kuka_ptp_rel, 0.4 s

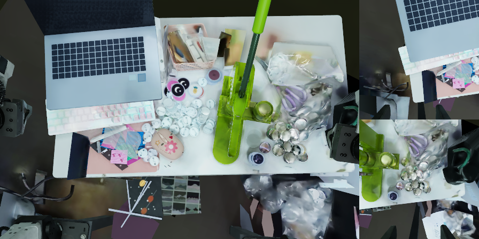R joints -15 78 95 -84 -6 -11, 270 -359 297, 40 1 -92, -4 -100 -3, 47. L joints 6 74 92 -81 4 9, 272 327 303, 45 -3 -89, -6 -100 0, 47. Camera 109 -32 954, 25 2 -97, 8 -100 0

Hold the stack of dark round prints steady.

R: PTP_REL {A1 -2.53, A2 -1.26, A3 -5.52, A4 2.08, A5 -4.17, A6 -0.45}
R: GRIP(14.3)
L: PTP_REL {A1 -14.77, A2 -5.79, A3 -7.60, A4 4.08, A5 -7.10, A6 -11.17}
L: GRIP(0.0)
